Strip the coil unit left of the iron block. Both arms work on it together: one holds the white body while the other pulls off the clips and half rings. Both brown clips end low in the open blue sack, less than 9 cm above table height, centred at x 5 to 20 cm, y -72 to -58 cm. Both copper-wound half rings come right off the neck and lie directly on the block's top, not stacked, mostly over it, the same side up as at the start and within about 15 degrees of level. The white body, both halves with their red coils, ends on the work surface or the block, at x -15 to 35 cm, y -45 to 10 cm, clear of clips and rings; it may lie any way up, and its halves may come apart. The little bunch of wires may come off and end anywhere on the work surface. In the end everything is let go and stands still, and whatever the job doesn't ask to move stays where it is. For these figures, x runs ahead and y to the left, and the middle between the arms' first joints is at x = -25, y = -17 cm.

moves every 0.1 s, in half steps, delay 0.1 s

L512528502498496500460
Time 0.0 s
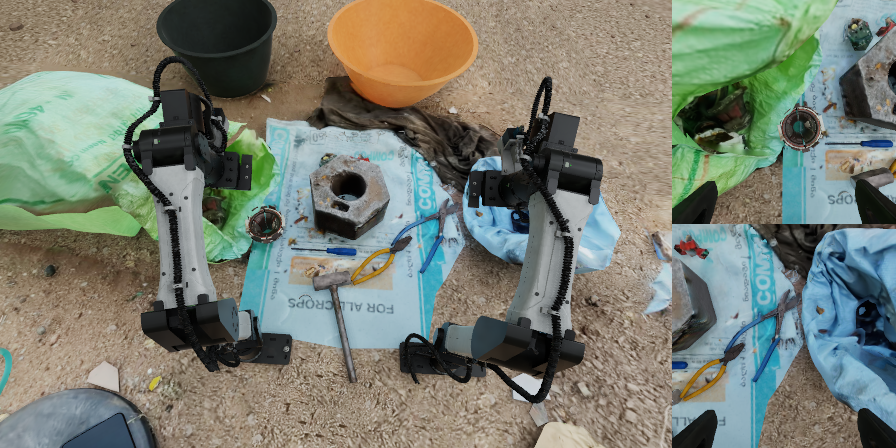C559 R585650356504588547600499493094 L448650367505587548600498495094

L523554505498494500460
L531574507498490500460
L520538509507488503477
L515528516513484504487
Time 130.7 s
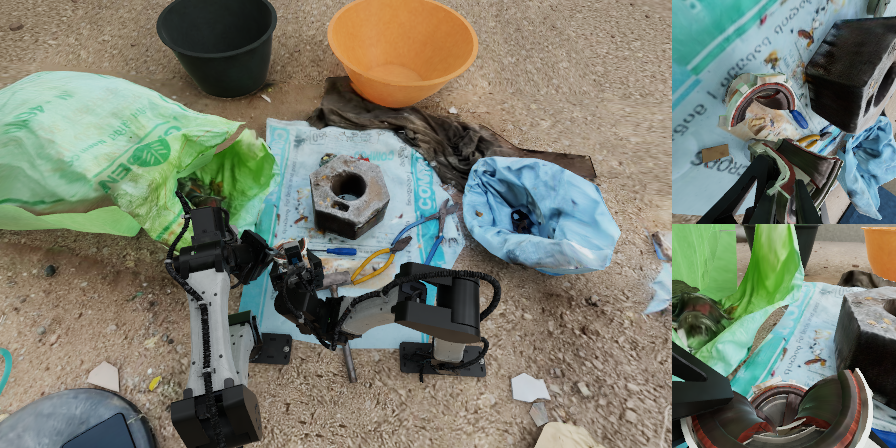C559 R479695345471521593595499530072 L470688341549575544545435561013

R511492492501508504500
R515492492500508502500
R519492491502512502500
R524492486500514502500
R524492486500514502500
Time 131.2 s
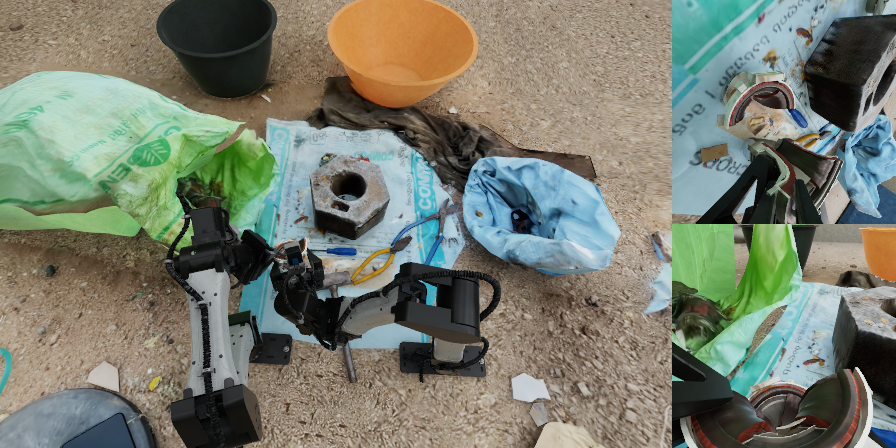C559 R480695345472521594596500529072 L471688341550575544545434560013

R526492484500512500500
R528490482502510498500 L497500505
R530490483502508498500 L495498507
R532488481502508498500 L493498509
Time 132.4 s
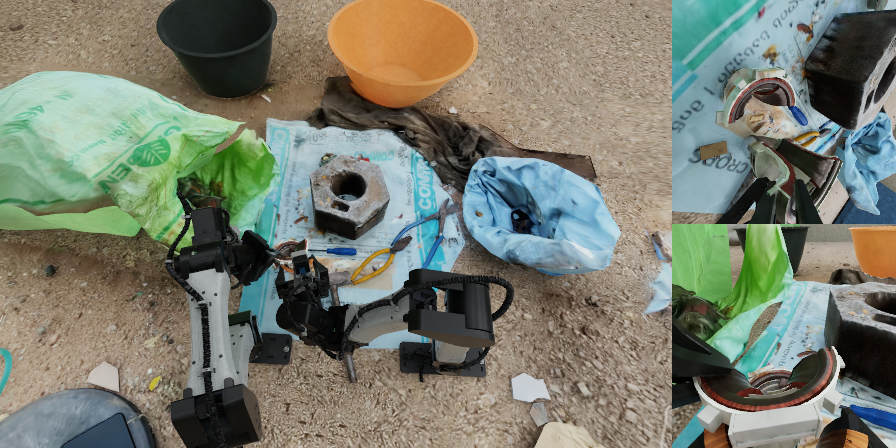C559 R483694340473520594596501527071 L471688340551574543545434560013

R526490486 L495498505
R525492490 L495498505
R523496493 L493500505
R523496493 L493500505
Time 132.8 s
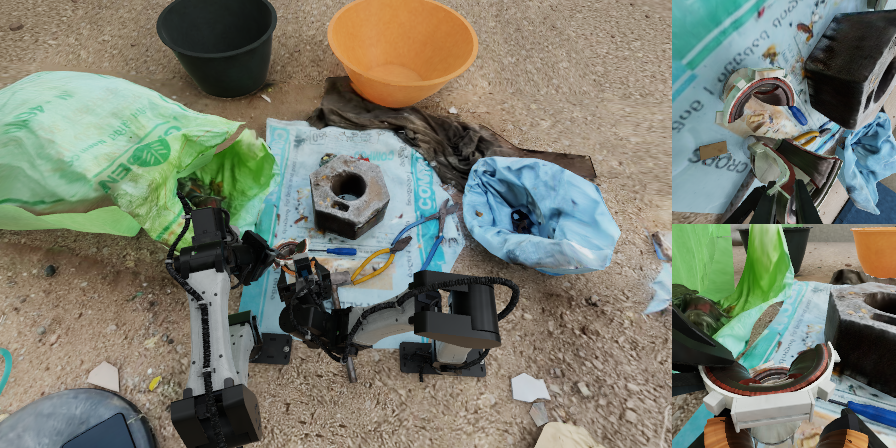C559 R484693338472520594596502528071 L471688340551574543545434560013

R523496493 L493500505
R523496493 L493500505
R523496493 L493500505
R519496495 L495500505
R514500498 L494498503
R508504499 L494498503
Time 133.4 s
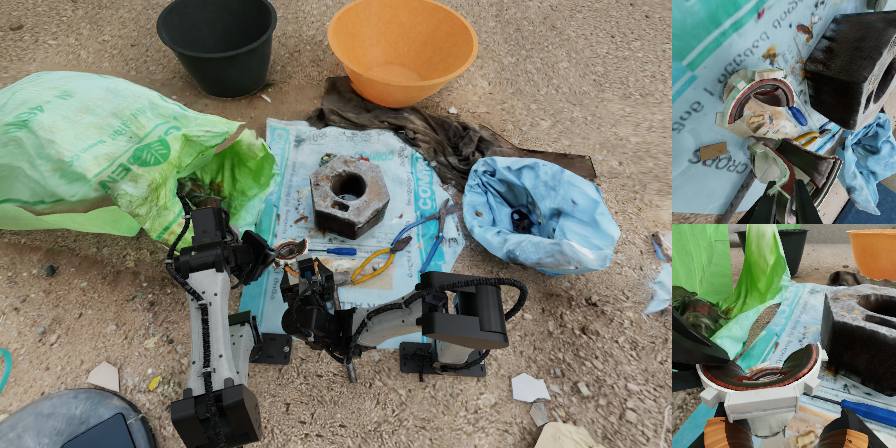C559 R486692337473520594596502527071 L471688340551574544545434560013

R506506499 L494500503
R504506499 L494500503
R504504499 L494500503
R504504499 L495500505
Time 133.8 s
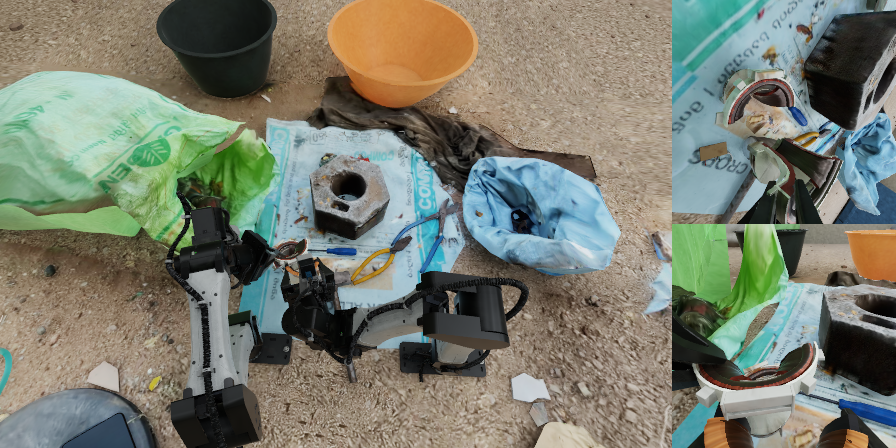C559 R486692337474520594596501527071 L471688340551574544545434560013

R504504499 L494500503
R504504499 L494500503
R504504499 L494500503
R504504499 L494500503
L494500503
L494500503
L494500503
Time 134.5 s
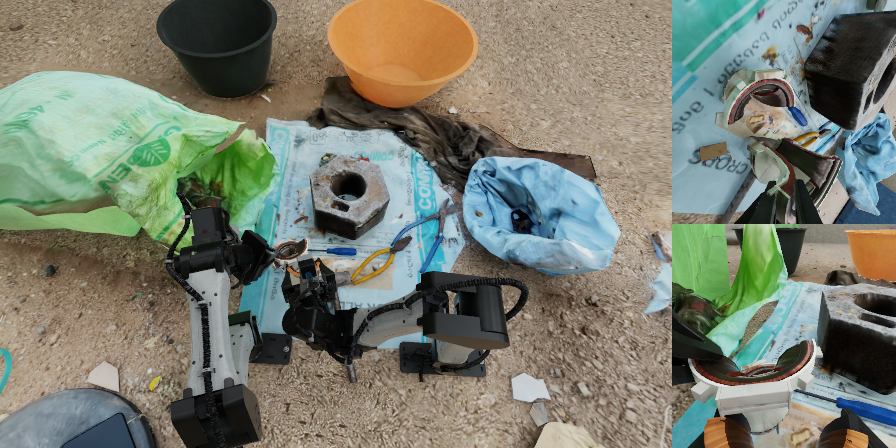C559 R487693337474520594596500527071 L471688340551574544545434560013

L494500503
L494500503
L494500503
L494500503
R514494484500488502500 L494500503
R528488468500478502500 L496498503
R542470482500472502500 L496498503
R537450505499466506500 L498498502
R521452517499470506500 L499498504
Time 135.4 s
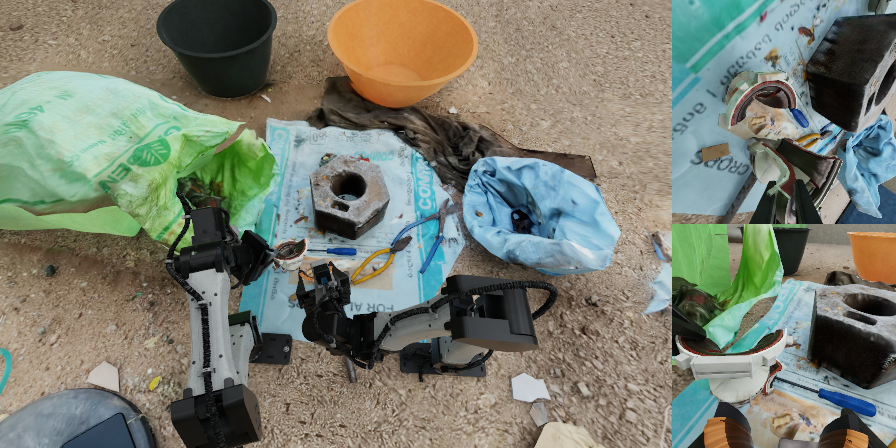C559 R496690334466520592594499535071 L471689340550575544545435561013

R520454527499470504500 L499498504
R518458528500464498500 L498498502
R520466523499464496500 L498496502
R522468527499460492500 L492496529
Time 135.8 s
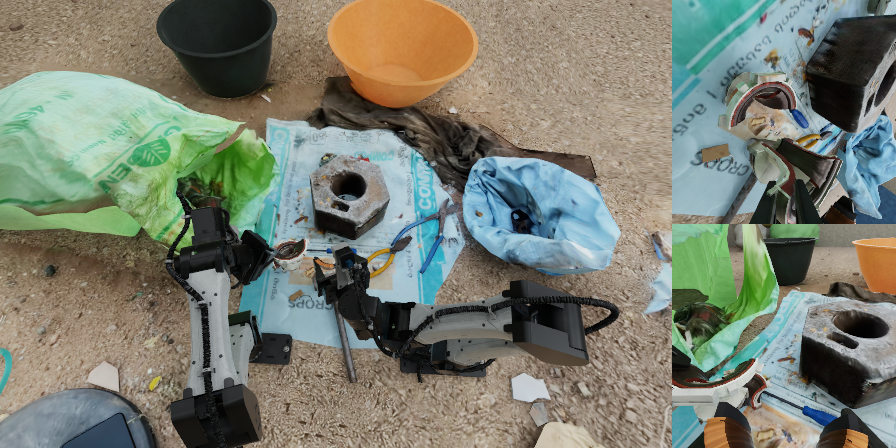C559 R504682340460518590592504540071 L471689341549575544545435561013

R517478530498456488500 L484496559502498502490
R510492525498458486500 L483494565
R502500528498454486500 L480484582510496502490
R495504535496448488500 L477478588516494502490
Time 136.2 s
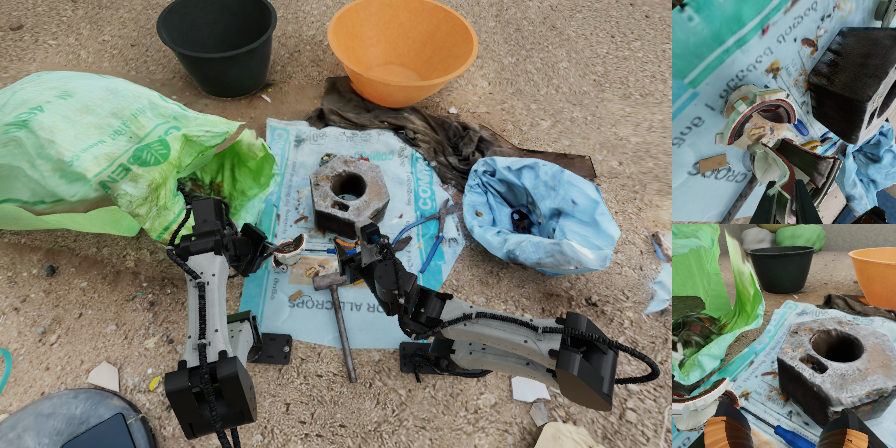C559 R514676349453519586588503548071 L469691347549576541544437564013

R491502534497450492500 L480476582516496502490
R486490539502448498500 L480480582514496502490
R472480543504442501500 L480480582514496500490
R470472545507444503500 L481480580512496500490
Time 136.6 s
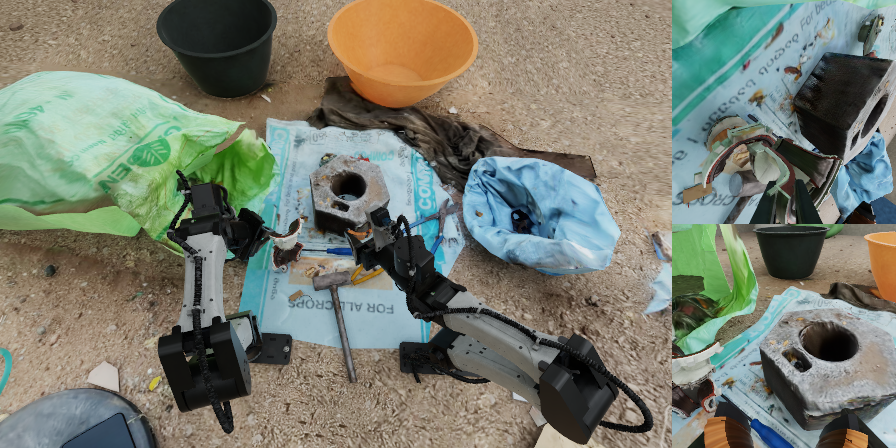C559 R520683358446530578582501557071 L466691358549575545543435562013

R474446558516446510500 L482492571512496500490
R473426563522444515500 L485500565512496500490
R471424561526446514500 L488506554510498501490
R482428567526448514500 L491520546508498501490
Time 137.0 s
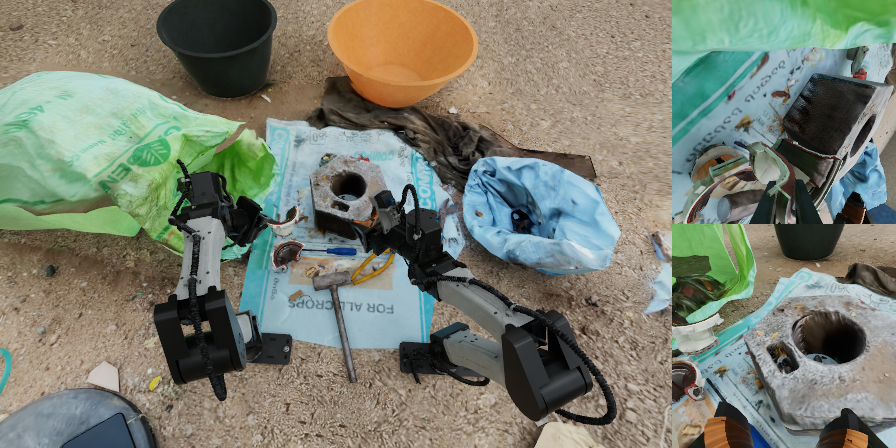C559 R523686367437535570576506565071 L464692366548574547543434561013

R484432567526446512500 L493532537508498501490
R489436564526450510500 L496538529506500501490
R496442567526452508500 L497552521
R498450565524450509500 L497558521
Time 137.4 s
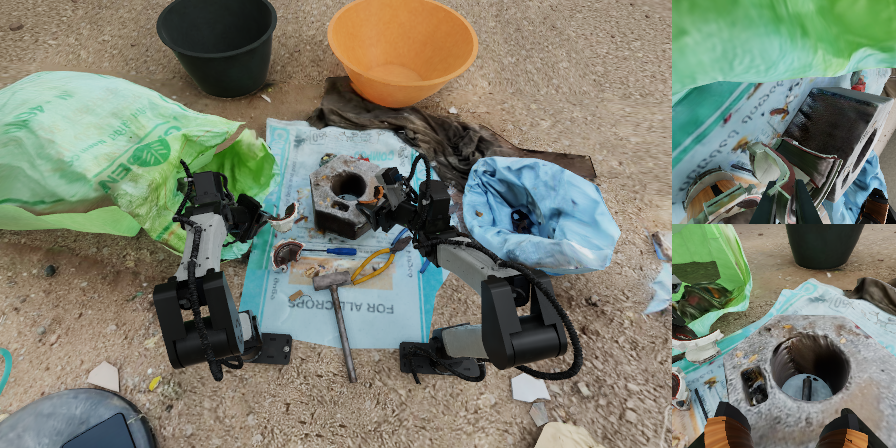C559 R525683379428531562566507574071 L463697370548573549542432560013

R499462561519452507500 L497552519
R505474560513452506500 L496534517
R506482556511452504500 L498514514
R510486553509454505500 L498504510
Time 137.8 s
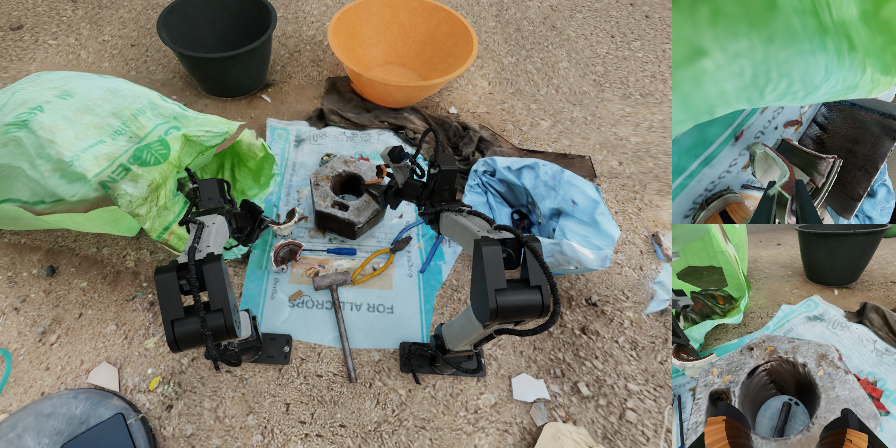C559 R528679394419527551554503584071 L462704372547573549542432560013

R510502541507458505500 L499504504
R506514525503462508500 L500506500
R503520518501466508500 L502508500
R501512506501472510500 L502508500
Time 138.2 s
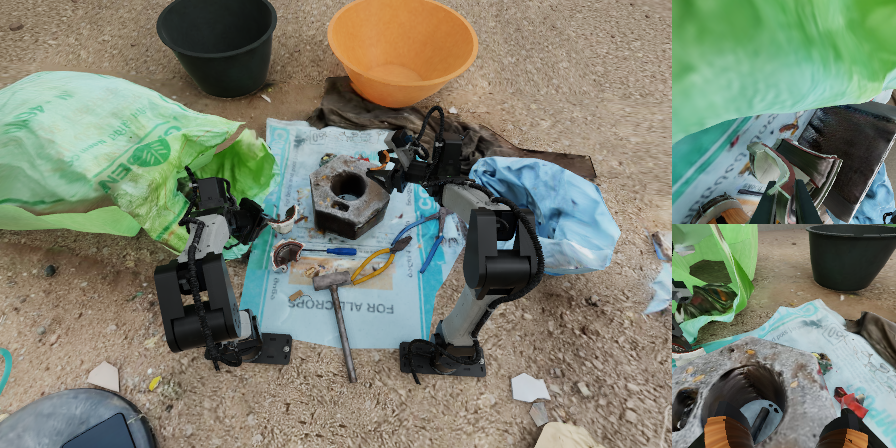C559 R530681402414529543545501589071 L462704373547572550543431559013

R500510498503476510500 L502508500
R499508494504480512500 L502508500
R497512496506480511500 L502508500
R497516496504482512500 L502508498
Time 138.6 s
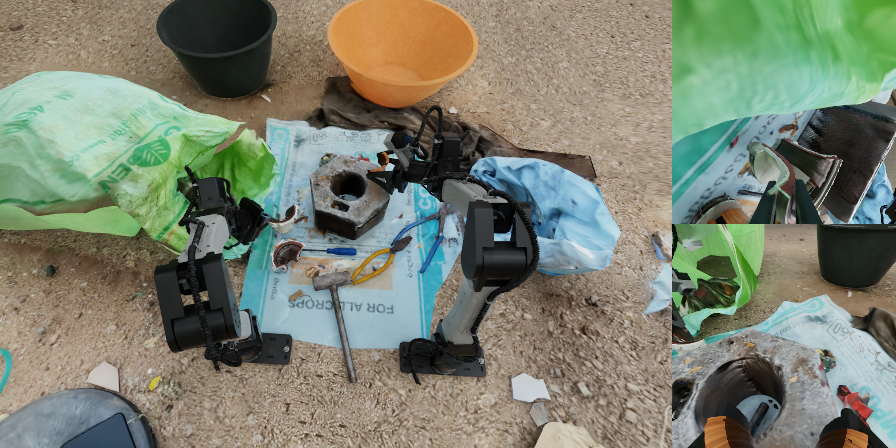C559 R530683402413529540542501591071 L462704373547572550543431559013

R497516496506484511500 L502508498
R499514496506484511500 L502508498
R499518496506484511500 L502508498
R499518494506484511500 L502508498
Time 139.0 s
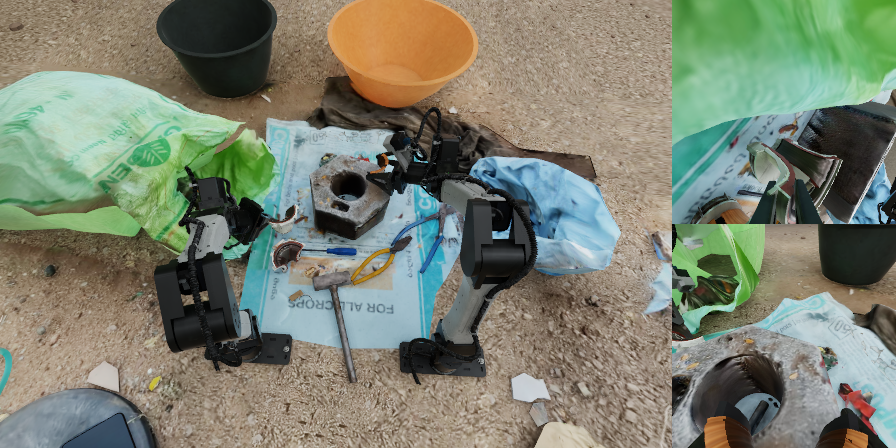C559 R530684403413529540542502591071 L462704373547572550543431559013

R499516494506484511500 L502506498
R499508492506484511500 L502504500
R499504494506484511500
R499506494506484511500
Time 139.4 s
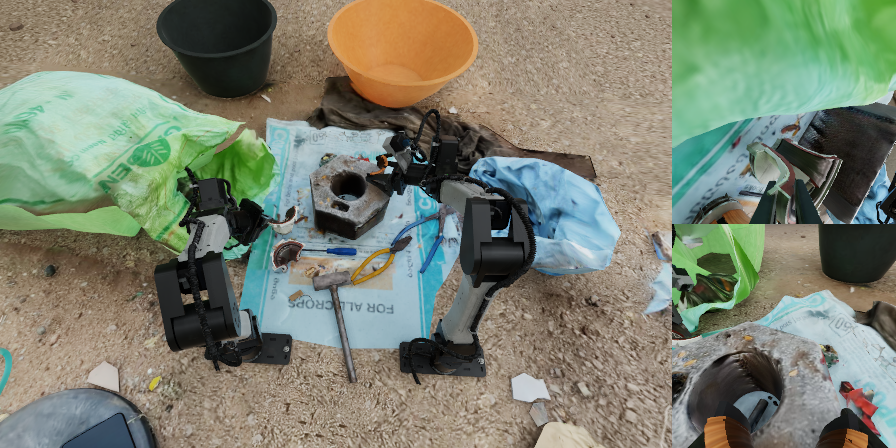C559 R530686403413530540542502591071 L462704373547573550542432559013

R499504494506484511500
R499504494506484511500
R499504494506484511500
R499504494506484511500
R499504494506484511500
R499502494504486512500
R495492493505486509500
R493484491505488509500
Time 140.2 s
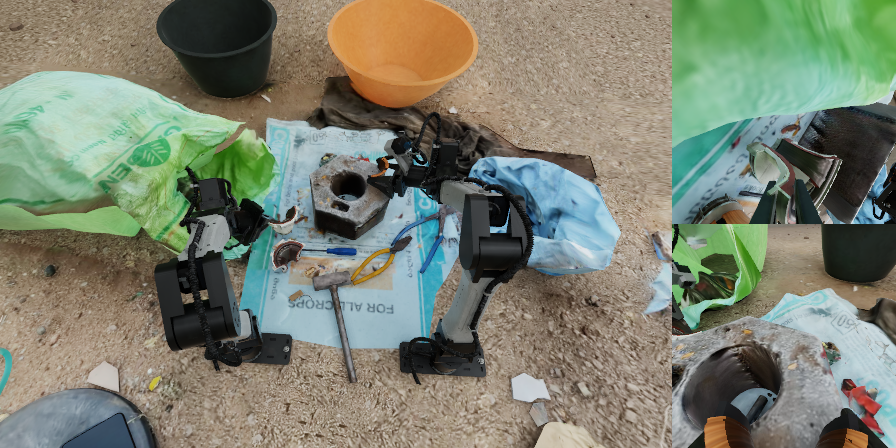C559 R531689403412528537540503592071 L462705373547573550542432559013

R493482491505490507500
R493484493505492507500
R493486493503492506500
R495488491501492506500
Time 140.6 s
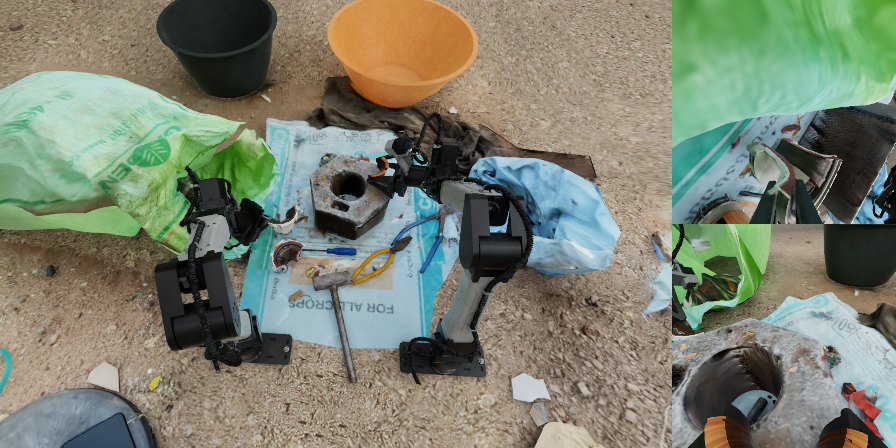C559 R531688403411526537539501592071 L462705373547573550542432559013

R495490491499492506500
R495490491501492506500
R495490491501492506500
R495490491499492506500
R495490491501492506500
R495490491501492506500
R495490491501494506500
R495490493501494506500
R495502491499494506500 L498510500
